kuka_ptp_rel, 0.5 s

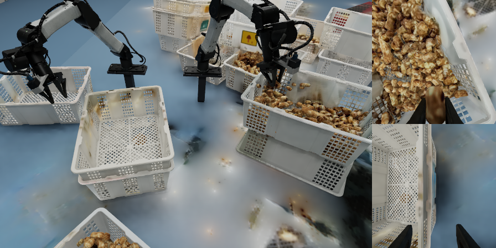R joints -30 126 114 -69 -33 -37, 443 -365 322, 39 40 -83, 23 -91 -34, 56. L joints 34 111 108 -60 -3 -1, 384 482 389, 33 29 -90, 59 -81 -4, 24. Camera 1200 188 911, -73 -4 -68, -6 100 0

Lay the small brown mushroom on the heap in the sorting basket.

R: GRIP(55.3)
L: PTP_REL {A1 7.67, A2 7.40, A3 -6.70, A4 15.37, A5 0.11, A6 -0.32}
L: GRIP(22.1)
